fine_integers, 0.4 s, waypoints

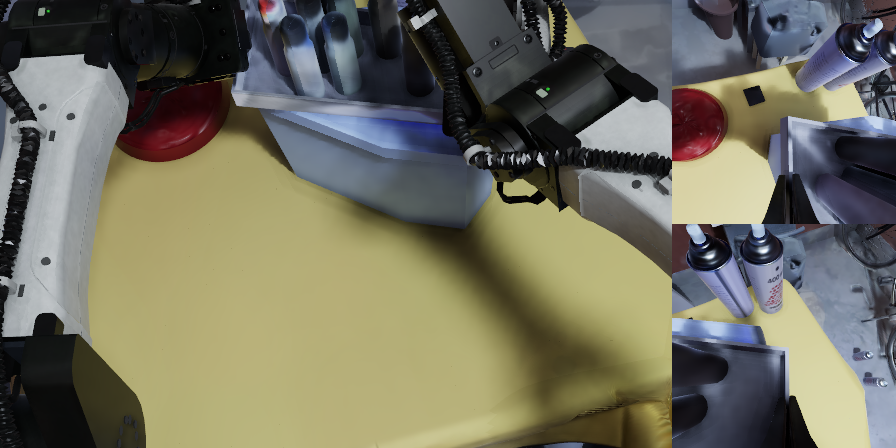R 400 -145 204, 64 -23 -73, -32 -95 2, 3. L 499 75 205, 47 -42 -78, -27 -91 32, 6. Camera -7 0 860, 43 3 -90, -19 -97 -13
39956,-14543,20374,27673,-4489,10881,293,49903,7548,20542,26279,-2523,7465,558

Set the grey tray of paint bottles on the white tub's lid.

39725,-14721,20324,27603,-4327,10729,2436,49695,7527,20373,26407,-2496,7346,2440
